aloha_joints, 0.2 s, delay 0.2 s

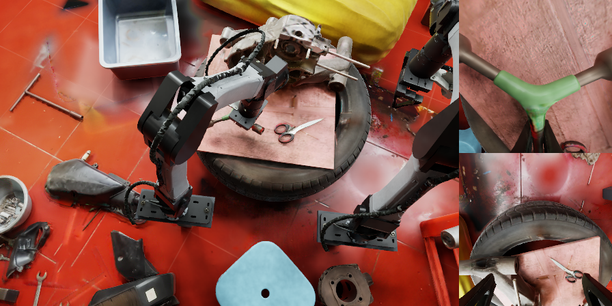R joints -9 107 105 -89 0 98, 337 -299 403, -1 1 -100, -96 29 1, 92. L joints -35 101 68 -57 -8 -98, 267 89 273, 8 11 -99, 89 -45 2, 14. Camera -142 80 1066, 36 4 -93, 12 -99 0
[-0.619, 1.770, 1.188, -0.987, -0.135, -1.715, 0.15, -0.154, 1.867, 1.837, -1.552, -0.008, 1.710, 0.99]

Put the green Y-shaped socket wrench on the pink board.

[-0.625, 1.838, 1.103, -0.877, -0.160, -1.755, 0.00, -0.154, 1.867, 1.837, -1.552, -0.008, 1.710, 1.00]
